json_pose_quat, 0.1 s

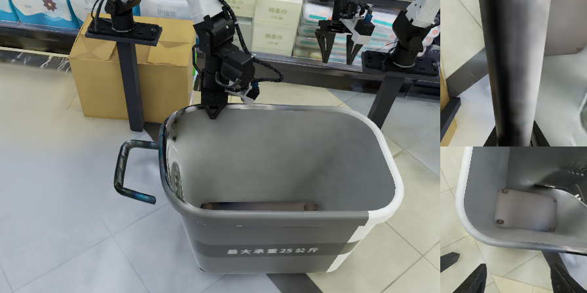R -152 -194 531, -59 -3 -81, -30 94 18, 62. L -224 99 365, -8 0 -100, -98 -15 8, 26. Camera -1044 0 1203, 64 6 -76, 14 -99 4
{"right": {"position": [-0.152, -0.194, 0.531], "rotation": [0.309, 0.172, -0.935, -0.038], "gripper": 0.062}, "left": {"position": [-0.224, 0.099, 0.365], "rotation": [0.028, 0.759, -0.650, -0.032], "gripper": 0.026}}

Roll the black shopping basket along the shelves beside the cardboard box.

{"right": {"position": [-0.160, -0.193, 0.525], "rotation": [0.242, 0.201, -0.947, -0.066]}, "left": {"position": [-0.211, 0.086, 0.372], "rotation": [0.026, 0.727, -0.685, -0.032], "gripper": 0.018}}
